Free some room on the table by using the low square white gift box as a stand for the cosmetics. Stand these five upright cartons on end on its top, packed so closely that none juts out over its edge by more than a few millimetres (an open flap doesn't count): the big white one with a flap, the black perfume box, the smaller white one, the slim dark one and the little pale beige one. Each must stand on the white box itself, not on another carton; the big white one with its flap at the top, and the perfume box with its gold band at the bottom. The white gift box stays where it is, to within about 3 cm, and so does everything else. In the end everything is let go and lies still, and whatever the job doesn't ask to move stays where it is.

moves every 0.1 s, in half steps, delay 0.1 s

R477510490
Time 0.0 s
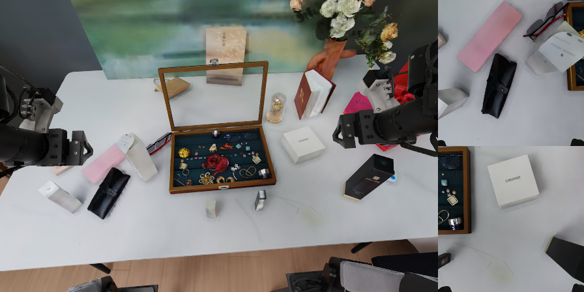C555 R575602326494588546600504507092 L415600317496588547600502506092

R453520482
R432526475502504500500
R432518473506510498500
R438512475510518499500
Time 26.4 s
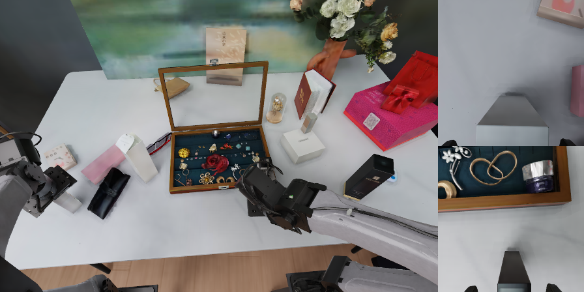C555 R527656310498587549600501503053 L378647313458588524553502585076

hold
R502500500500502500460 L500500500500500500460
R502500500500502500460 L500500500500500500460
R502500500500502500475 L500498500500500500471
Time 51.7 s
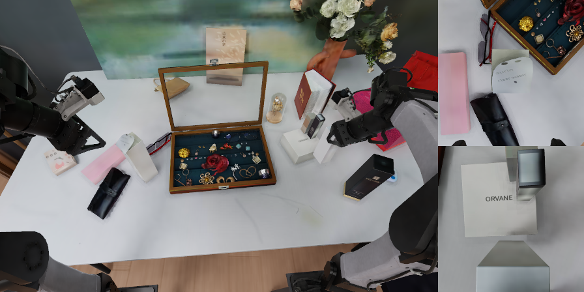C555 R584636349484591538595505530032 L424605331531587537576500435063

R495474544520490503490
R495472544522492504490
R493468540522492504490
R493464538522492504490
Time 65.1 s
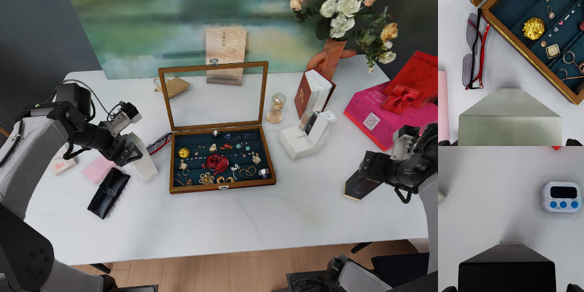C555 R607638323520583552592502461065 L434632342531588537577500436067

R500498500500500500473 L500498500500500500474
R500500500500500500490 L502498498500502498491
R500500500500500500492 L502498498500502498492
R500500500500500500494 L504498498500502498493
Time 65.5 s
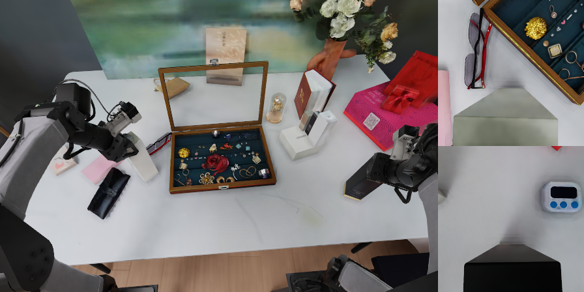C555 R607638323520583552592502461045 L434632342530588537577501436048

R500500500500500500494 L504498498500502498493
R500500500500500500494 L504498498500502498493
R500476500500500500481 L504472496500502498480
R500454500 L504444498
R492420503502494500490 L519406489500500498490
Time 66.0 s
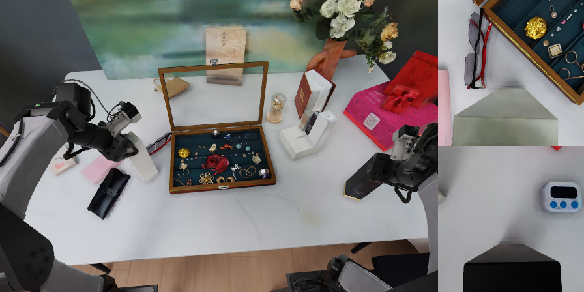C555 R607638323520584551592502461044 L434632342530588536577500436047

R485386509504488498490 L535374485506498500490
R464382521508480497490 L556390470506496500490
R444400528506474496490 L567420457502492500490
R445440518502478500490 L548450453500490500490
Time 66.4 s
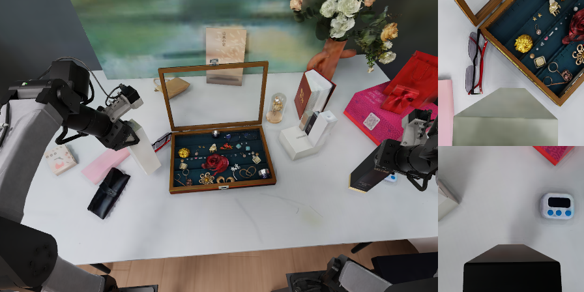C555 R604624325518583553594502465044 L440619342531588536576500434047

R443464514498478502490 L544454451504488502490
R445470518502480500490 L545452455510486503490
R434468527506476498490 L558458452512486503490
R431464535508476497490 L568464451512486501490
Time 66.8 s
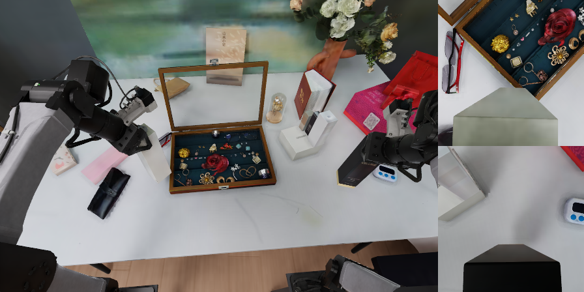C555 R594622328509585551597503478044 L451616335530590532576498435047

R435464539510478499490 L563468459512482501490
R439464542510478499490 L561468466516480501490
R443464544512480499490 L560466474518478501490
R444460548514478499490 L560464478522478500490
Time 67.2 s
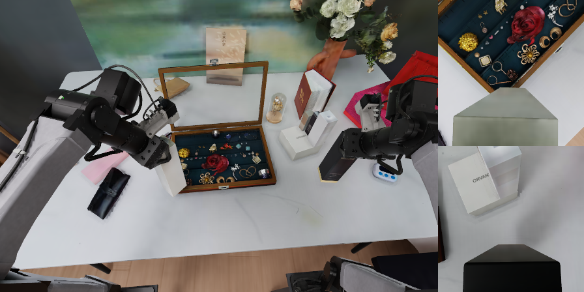C555 R582623332501586551600503493044 L464617325528591529577497436047

R446456556514478499490 L560462480522478500490
R447450564516478499490 L557462482524476498490
R451446571518476499490 L559460484524476496490
R452444573518476499490 L559460484524476496490
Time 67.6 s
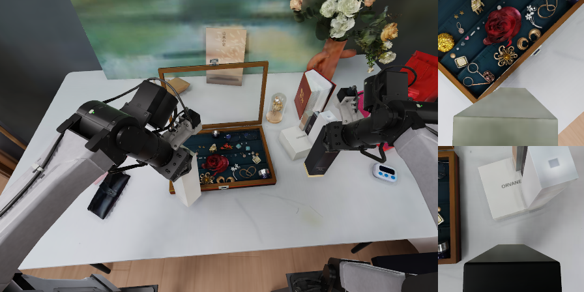C555 R572623338494587549600503506044 L477617317524592530578499438047

R458440577518476499490 L559460486525476494490
R458438581518474499490 L561460488523476494490
R460442581518472501490 L563466493523476492490
R462448579516470503490 L566472497523476492490
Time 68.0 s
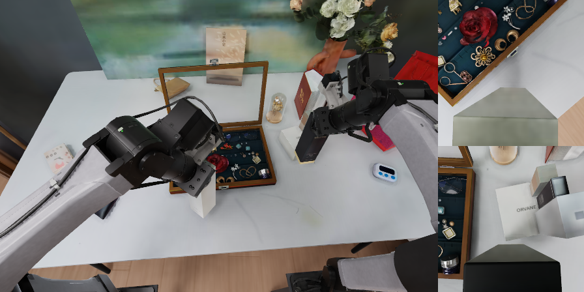C555 R566620349491586550599502515044 L489617309522592532580502440047

R466462576514472505490 L564490503523476492490
R471472568512472505490 L559496510523478492490
R474476550512476505490 L545492521523480490490
R481478541512480505490 L526502528523480490490
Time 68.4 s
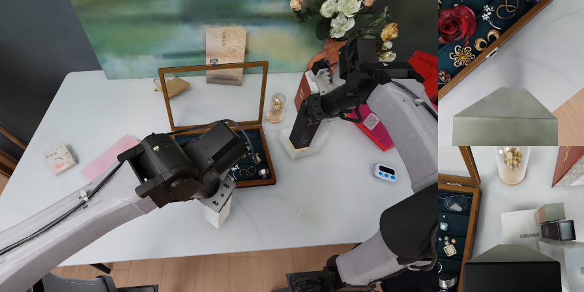C555 R564620360487586549597502524044 L499620303520592533582503443047

R485476535514484505490 L514510531521482492490
R489472537516486505490 L508514531521486494490
R491470537518488505490 L510504531521488492490
R493462536518488505490 L512490531521490490490
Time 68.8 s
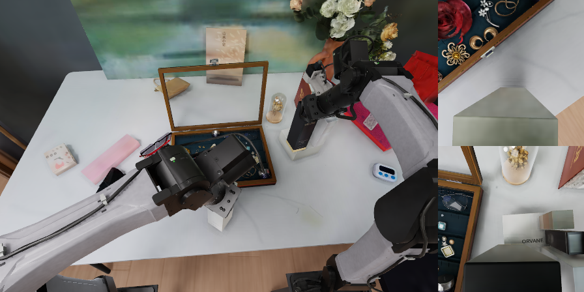C555 R563624363485587546596502527044 L500626302517592534584504446047

R493464536520490507490 L512484531521492490490
R493468536518490507490 L510484531521492490490
R493470534518490507490 L508488529521492492490
R495472536516492507490 L504492526521492492490
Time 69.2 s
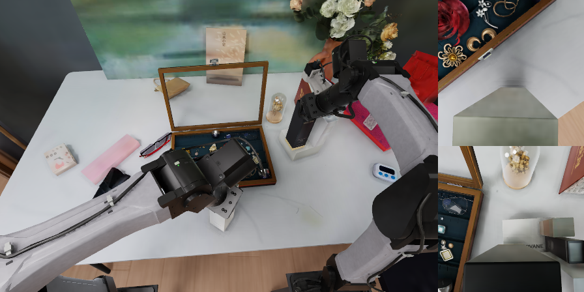C555 R563624365484587547596502529044 L501629303518592535585503447047

R497474536516492507490 L504490528521492492490
R497474534516492507490 L506482529521492492490
R498474530516492505490 L506472529521492490490
R498474526514494505490 L506470529521492490490
